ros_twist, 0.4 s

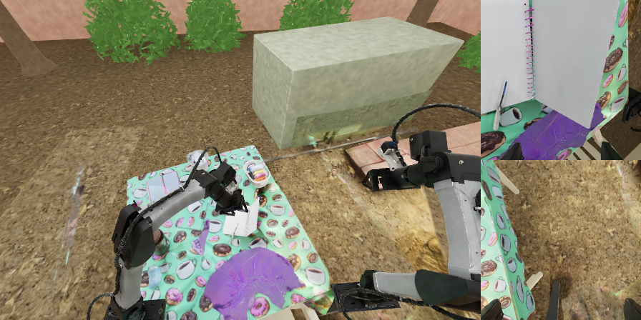R 272 -444 323, 47 0 -88, 0 -100 0, 93. L 292 23 140, -12 -52 -85, -11 -84 53, 59. Camera -81 25 875, 66 -2 -75, -6 -100 -2

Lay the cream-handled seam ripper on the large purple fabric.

right_twist: {linear: {x: 0.000, y: 0.000, z: 0.000}, angular: {x: 0.00, y: 0.00, z: 0.00}}
right_gripper: {position: 0.093}
left_twist: {linear: {x: -0.067, y: 0.059, z: -0.010}, angular: {x: 0.89, y: -0.13, z: 0.00}}
left_gripper: {position: 0.038}
